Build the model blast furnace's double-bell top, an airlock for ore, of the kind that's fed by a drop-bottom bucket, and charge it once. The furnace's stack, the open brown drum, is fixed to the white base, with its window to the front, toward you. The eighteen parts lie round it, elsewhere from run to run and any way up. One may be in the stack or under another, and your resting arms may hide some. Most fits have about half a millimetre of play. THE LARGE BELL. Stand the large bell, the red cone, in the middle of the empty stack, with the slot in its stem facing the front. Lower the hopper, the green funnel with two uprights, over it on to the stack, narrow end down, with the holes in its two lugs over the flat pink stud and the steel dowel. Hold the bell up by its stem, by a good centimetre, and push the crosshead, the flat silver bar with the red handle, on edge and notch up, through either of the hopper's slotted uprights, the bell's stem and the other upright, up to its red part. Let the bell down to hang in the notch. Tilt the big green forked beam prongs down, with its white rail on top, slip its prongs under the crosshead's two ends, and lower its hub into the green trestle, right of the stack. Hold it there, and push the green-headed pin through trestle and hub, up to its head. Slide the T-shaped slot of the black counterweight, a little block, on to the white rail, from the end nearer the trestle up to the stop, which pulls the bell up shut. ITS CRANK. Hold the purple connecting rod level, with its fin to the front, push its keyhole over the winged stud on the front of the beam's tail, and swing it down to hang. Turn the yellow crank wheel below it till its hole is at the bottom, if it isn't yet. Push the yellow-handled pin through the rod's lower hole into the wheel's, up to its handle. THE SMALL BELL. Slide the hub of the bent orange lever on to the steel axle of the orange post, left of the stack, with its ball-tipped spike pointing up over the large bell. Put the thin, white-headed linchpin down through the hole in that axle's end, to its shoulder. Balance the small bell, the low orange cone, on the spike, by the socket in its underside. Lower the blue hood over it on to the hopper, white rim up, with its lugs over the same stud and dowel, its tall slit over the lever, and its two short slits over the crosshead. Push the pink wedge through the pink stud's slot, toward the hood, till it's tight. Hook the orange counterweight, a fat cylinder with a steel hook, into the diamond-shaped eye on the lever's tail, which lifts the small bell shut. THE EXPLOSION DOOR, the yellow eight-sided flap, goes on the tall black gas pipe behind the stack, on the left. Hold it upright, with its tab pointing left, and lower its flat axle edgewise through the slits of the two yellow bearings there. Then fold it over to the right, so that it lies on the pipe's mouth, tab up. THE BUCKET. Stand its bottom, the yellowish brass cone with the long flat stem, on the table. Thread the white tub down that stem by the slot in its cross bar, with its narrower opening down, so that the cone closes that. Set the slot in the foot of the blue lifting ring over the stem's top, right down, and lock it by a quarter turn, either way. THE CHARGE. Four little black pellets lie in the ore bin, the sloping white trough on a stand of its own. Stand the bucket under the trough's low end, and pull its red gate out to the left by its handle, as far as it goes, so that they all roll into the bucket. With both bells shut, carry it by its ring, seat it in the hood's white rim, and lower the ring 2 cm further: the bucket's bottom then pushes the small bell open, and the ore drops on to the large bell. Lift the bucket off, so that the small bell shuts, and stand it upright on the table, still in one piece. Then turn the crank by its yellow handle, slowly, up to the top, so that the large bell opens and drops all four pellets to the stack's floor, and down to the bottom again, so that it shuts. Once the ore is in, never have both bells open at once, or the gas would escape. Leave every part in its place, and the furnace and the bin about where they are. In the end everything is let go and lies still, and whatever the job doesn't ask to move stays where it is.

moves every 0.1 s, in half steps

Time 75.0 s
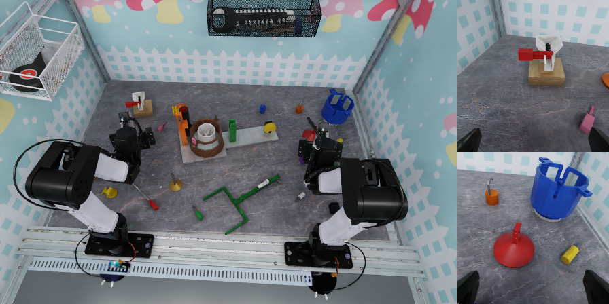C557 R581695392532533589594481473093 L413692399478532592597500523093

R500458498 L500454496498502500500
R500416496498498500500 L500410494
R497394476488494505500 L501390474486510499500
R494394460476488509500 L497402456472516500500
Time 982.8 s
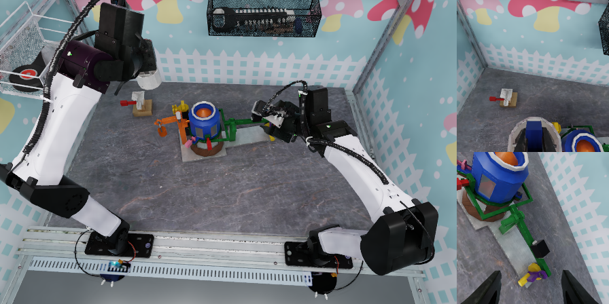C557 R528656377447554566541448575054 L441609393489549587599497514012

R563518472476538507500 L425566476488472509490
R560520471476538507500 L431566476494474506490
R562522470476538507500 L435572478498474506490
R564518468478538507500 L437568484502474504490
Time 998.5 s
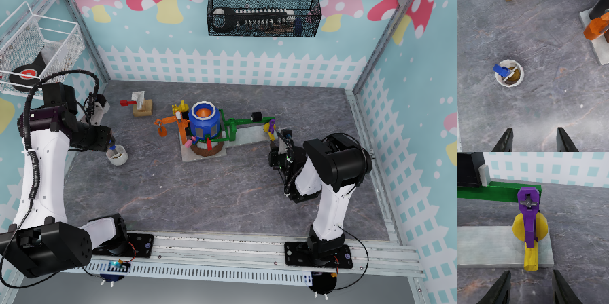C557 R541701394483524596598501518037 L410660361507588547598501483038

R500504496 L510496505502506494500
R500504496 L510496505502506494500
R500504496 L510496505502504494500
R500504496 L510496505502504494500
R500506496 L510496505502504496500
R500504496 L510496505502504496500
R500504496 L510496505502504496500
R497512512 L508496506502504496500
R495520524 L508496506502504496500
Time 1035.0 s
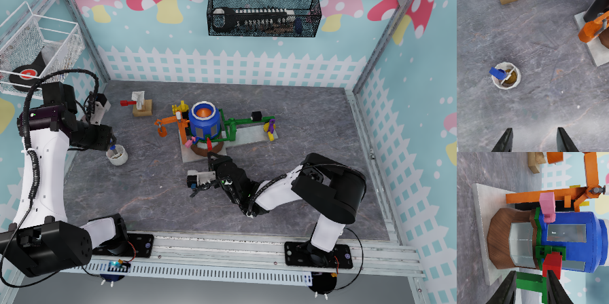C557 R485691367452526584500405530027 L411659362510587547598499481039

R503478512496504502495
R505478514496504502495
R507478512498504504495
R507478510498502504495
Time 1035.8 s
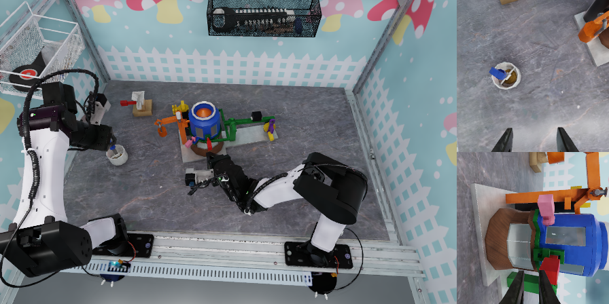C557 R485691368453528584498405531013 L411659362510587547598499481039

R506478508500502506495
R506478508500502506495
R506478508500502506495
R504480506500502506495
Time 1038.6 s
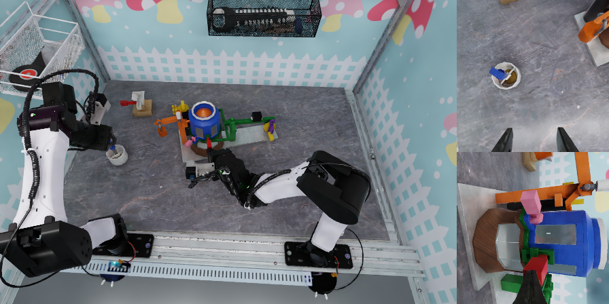C557 R485688371452527584502405532000 L411659362510587547598499481039

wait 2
R507500480
R514496457
R539490442496508504514
R562484432491516511506
R583478451481526519506
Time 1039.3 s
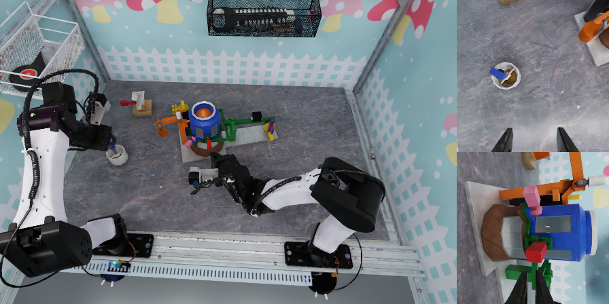C557 R489685364454527585506406533007 L411659362510587547598499481039

R596482470475534523500
R605496480469538524505
R609508480465540522500
R607518482463538518513
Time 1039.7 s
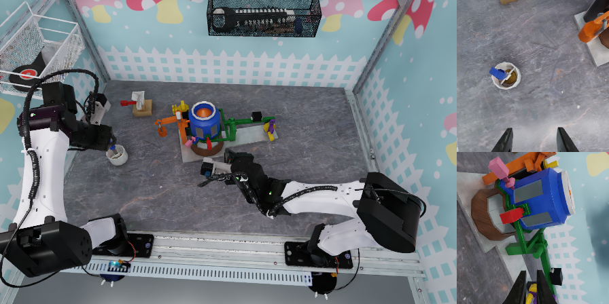C557 R501677362463530588526412540013 L411659362510587547598499481039

R601522482465536516513
R601520482465536516507
R603512482463538520500
R597502482467536522512
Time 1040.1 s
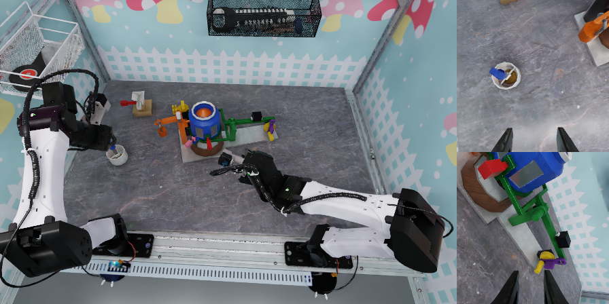C557 R515676361476540588543423547025 L411659362510587547598499481039

R587496481469532522512
R585500477467532522507
R589502475465532524500
R587500475465530524513
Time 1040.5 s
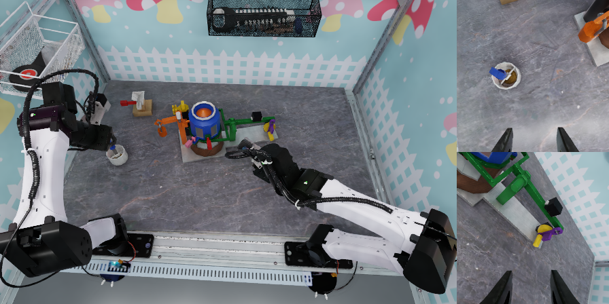C557 R527672360486548586561435546037 L411659362510587547598499481039

R581502473467528524513
R579502471465528524507
R580502469463528526500
R582498469463528526508
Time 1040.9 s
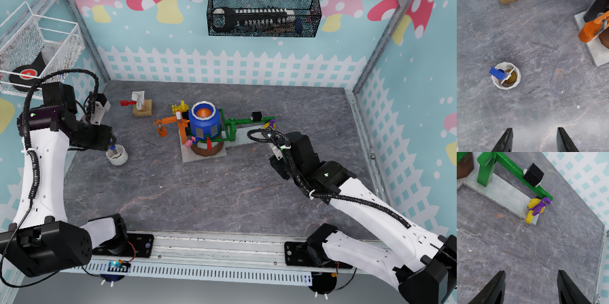C557 R541668360494558581576450541048 L411659362510587547598499481039

R576498466466526528508
R572500464464526528505
R572502464464526530500
R570498464464524532500
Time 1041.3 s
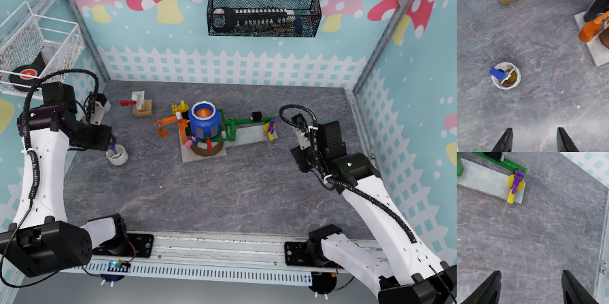C557 R556664360502568574590466529054 L411659362510587547598499481039

R564500464464522532500
R550504463466516530500
R538504464468512528500
R512510467475502521500
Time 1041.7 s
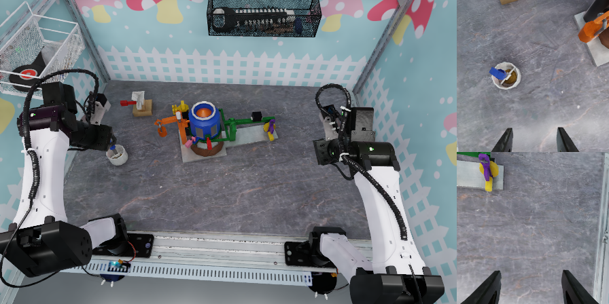C557 R569660359504577564597482515054 L411659362510587547598499481039

R508510471477500519500
R506506472481500517500
R511502477483502515500
R507502478485502513500
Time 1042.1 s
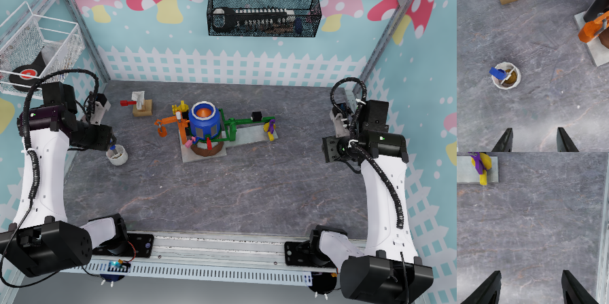C557 R573660357502581558599490511054 L411659362510587547598499481039

R503504478487500513500
R503504478489500511500
R499504480490498509500
R497504482490498509500
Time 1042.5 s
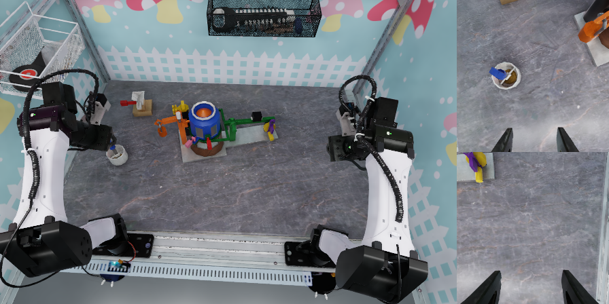C557 R576659357501583555599494508054 L411659362510587547598499481039

R497502484491498511500
R497502484490498509500
R493504484490498509500
R491504482492496508500
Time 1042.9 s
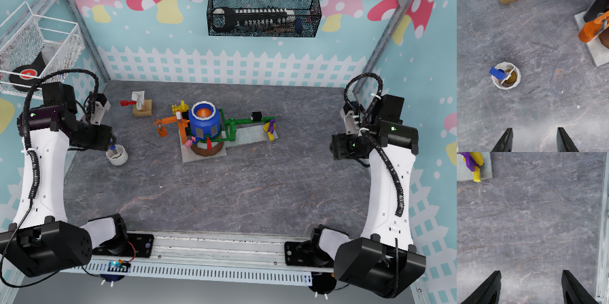C557 R578659357500585553600496506054 L411659362510587547598499481039

R489504483492496506500
R487506485494496506500
R485506487494494504500
R485506487494494504500
R485506487494494504500
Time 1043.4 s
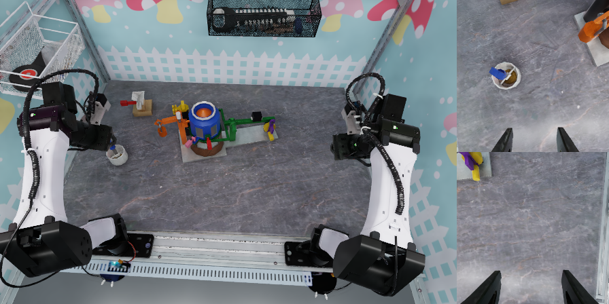C557 R578659356500585552600497506054 L411659362510587547598499481039

R485504487496496504500
R485504487496496504500
R485504487496496504500
R485504487496496504500
R485504487496496504500
R485504487496496504500
R487504487496496504500
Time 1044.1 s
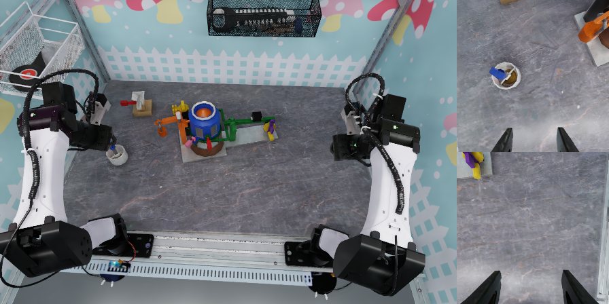C557 R578659356499586551600498506054 L411659362510587547598499481039

R489502489
R492500492
R494500494
R496498496
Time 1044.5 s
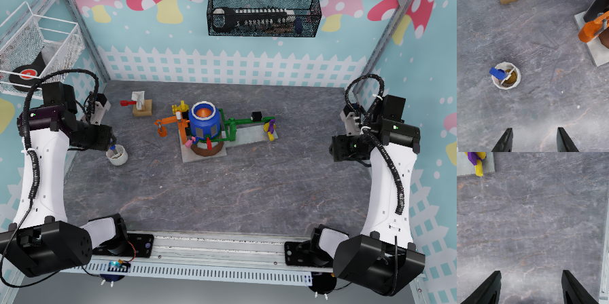C557 R577659355497586550600499506054 L411659362510587547598499481039

R496498498
R496498496
R496498498
R496498498
R496498498
R496498498
R496498498
R496498498
R496498498
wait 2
